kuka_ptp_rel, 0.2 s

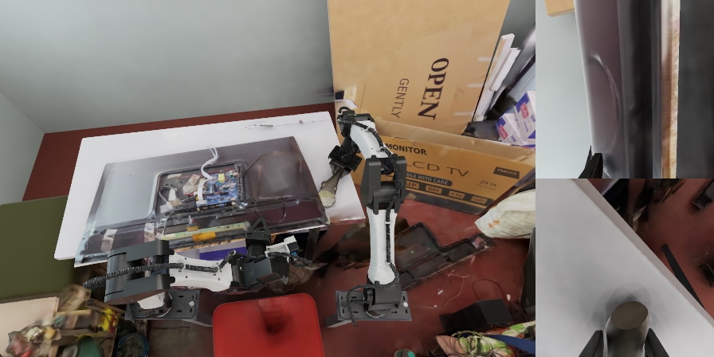R joints 4 144 122 -76 -6 37, 446 -257 11, -15 11 -98, -55 -84 -1, 30. L joints -80 96 40 8 -66 42, 210 15 113, 95 -10 -30, -30 0 -95, 36. Camera -107 -21 985, 48 2 -88, 1 -100 -2

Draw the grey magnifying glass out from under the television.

R: PTP_REL {A1 0.49, A2 2.19, A3 3.45, A4 -1.76, A5 1.01, A6 -6.97}
R: GRIP(0.0)
L: PTP_REL {A1 0.05, A2 -0.18, A3 -0.01, A4 0.47, A5 -0.41, A6 0.50}
L: GRIP(0.2)
